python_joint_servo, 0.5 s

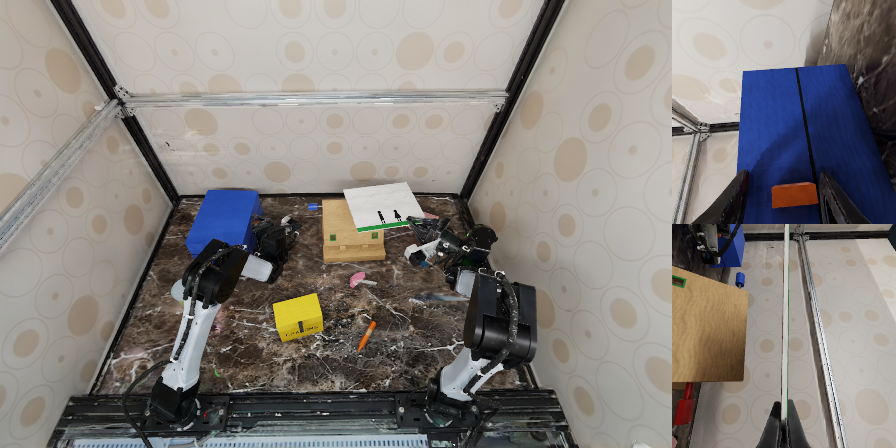R joints -16 96 44 59 -67 -82, 413 -268 253, 64 77 5, 0 -7 100, 4. L joints -25 141 76 55 -58 86, 553 208 81, 83 55 -9, -11 1 -99, 52. Camera -127 -55 897, 64 -1 -77, -1 -100 0
right.servo_j([-0.286, 1.681, 0.761, 1.036, -1.165, -1.424])
right.gripper.move(0.004)
left.servo_j([-0.428, 2.453, 1.320, 0.967, -1.009, 1.503])
left.gripper.move(0.052)

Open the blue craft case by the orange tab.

right.servo_j([-0.286, 1.681, 0.761, 1.036, -1.164, -1.424])
right.gripper.move(0.000)
left.servo_j([-0.423, 2.451, 1.314, 0.943, -0.977, 1.508])
left.gripper.move(0.037)
